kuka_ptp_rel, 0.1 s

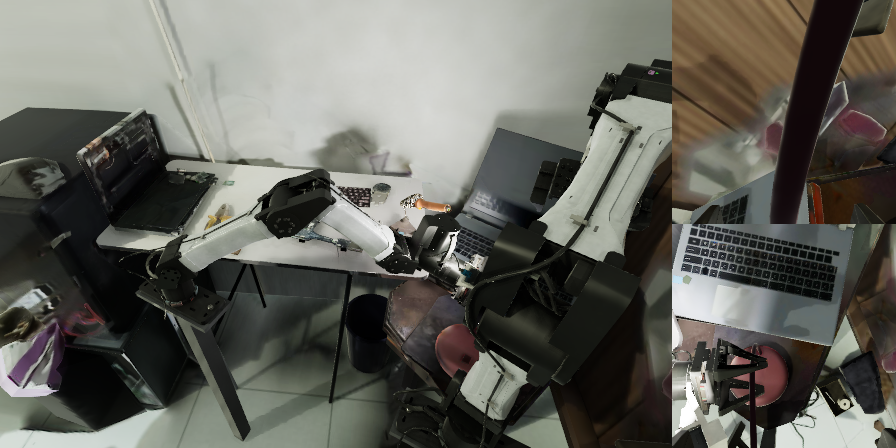R joints -13 76 96 -83 -5 -11, 273 -360 312, 47 -3 -88, -3 -100 1, 95. L joints -59 152 108 31 32 49, 274 -322 80, -3 -98 -19, -74 15 -66, 65. Camera -290 -236 663, 67 36 -65, 47 -88 0

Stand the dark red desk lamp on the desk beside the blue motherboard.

R: GRIP(94.6)
L: PTP_REL {A1 -0.05, A2 -0.04, A3 -0.06, A4 0.00, A5 -0.18, A6 0.07}
L: GRIP(61.8)
